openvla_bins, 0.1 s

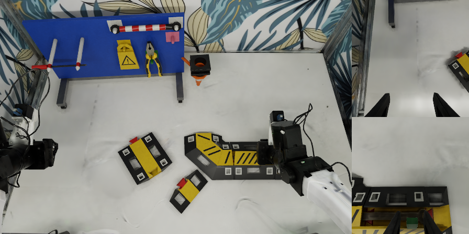R 279 88 826, 3 -14 99, 100 -1 -3, 30. L -342 77 699, 3 -11 99, 100 0 -3, 58. Camera 861, -2 -48 -88

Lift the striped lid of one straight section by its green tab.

129 126 128 118 128 128 84 128 128 128 128 128 128 164
